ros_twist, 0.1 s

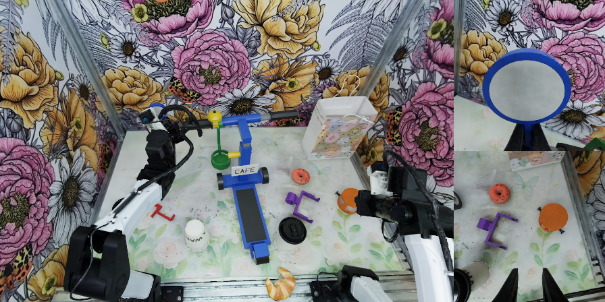R 203 -344 238, 57 -10 -81, -17 -98 -1, 26. L 470 260 328, 99 14 1, 13 -92 37, 11. Camera -109 72 860, 64 -2 -77, -3 -100 0

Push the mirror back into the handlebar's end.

right_twist: {linear: {x: 0.000, y: 0.000, z: 0.000}, angular: {x: 0.00, y: 0.00, z: 0.00}}
right_gripper: {position: 0.027}
left_twist: {linear: {x: 0.000, y: 0.000, z: 0.000}, angular: {x: 0.00, y: 0.00, z: 0.00}}
left_gripper: {position: 0.000}
